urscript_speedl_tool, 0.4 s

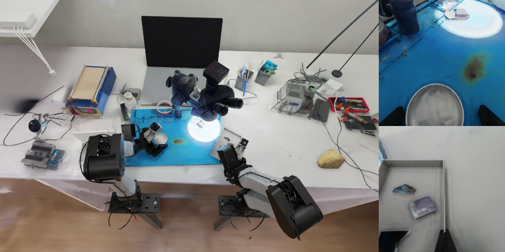R 221 907 397, 26 68 69, 87 14 -47, 2. L -136 898 471, 64 57 51, 63 -2 -78, 89. Camera 928, 1 85 52, 100 -1 0

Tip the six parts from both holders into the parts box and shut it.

speedl(in_tool([0.032, -0.061, -0.081, 0.03, -0.17, -0.05]), a=5) # right
rq_move(255) # right
speedl(in_tool([0.011, -0.065, -0.162, 0.55, -0.42, -0.18]), a=5) # left
rq_move(51) # left
